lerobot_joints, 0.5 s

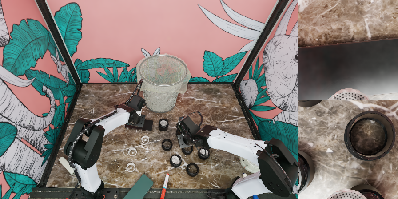R joints 43 84 49 -32 11 25, 260 -113 74, 40 12 -91, 25 -97 -2, 43. L joints -31 101 68 -32 -5 -12, 371 131 77, 40 -12 -91, -24 -97 2, 42. Camera -141 64 890, 64 0 -77, 1 -100 0
{"right_j1.pos": 42.6, "right_j2.pos": 84.3, "right_j3.pos": 48.7, "right_j4.pos": -31.9, "right_j5.pos": 10.7, "right_j6.pos": 25.5, "right_grip.pos": 48, "left_j1.pos": -31.0, "left_j2.pos": 101.4, "left_j3.pos": 67.8, "left_j4.pos": -31.9, "left_j5.pos": -4.6, "left_j6.pos": -12.3, "left_grip.pos": 47}

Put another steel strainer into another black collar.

{"right_j1.pos": 25.4, "right_j2.pos": 80.5, "right_j3.pos": 46.3, "right_j4.pos": -35.4, "right_j5.pos": 16.1, "right_j6.pos": 37.4, "right_grip.pos": 0, "left_j1.pos": -56.9, "left_j2.pos": 100.7, "left_j3.pos": 70.5, "left_j4.pos": -39.1, "left_j5.pos": -13.2, "left_j6.pos": -30.5, "left_grip.pos": 0}
